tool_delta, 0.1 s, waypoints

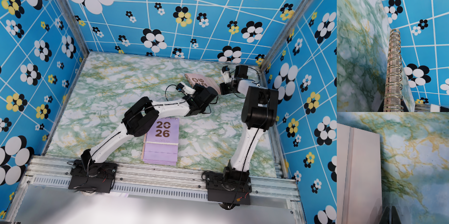R 340 851 653, -13 82 56, 96 -3 28, 3. L 172 785 612, 5 34 94, 35 -89 30, 14. Camera 883, 2 87 50, 100 -3 0

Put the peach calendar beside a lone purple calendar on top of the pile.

R515505451512493501501 L508528493496494483486
